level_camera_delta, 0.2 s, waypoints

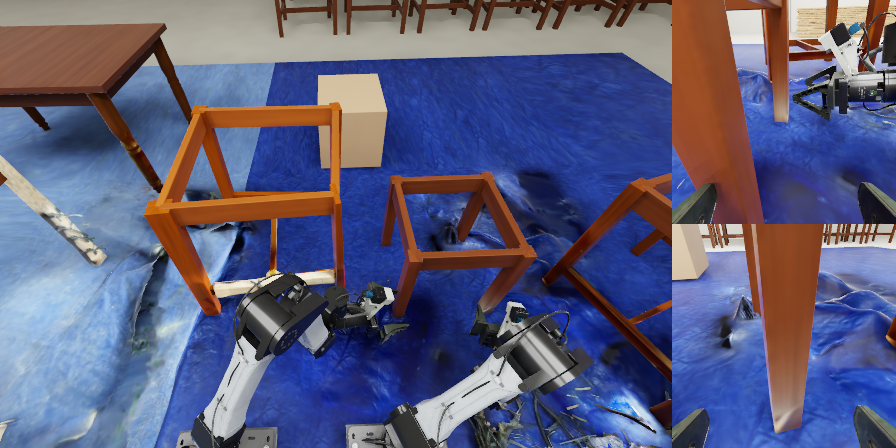R 418 790 360, 19 16 97, 98 0 -19, 92. L 149 752 353, 98 9 18, 18 2 -98, 92. Camera 879, -1 76 65, 100 1 0

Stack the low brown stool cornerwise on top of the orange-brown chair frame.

R503516526498504503500 L500504538496489500500
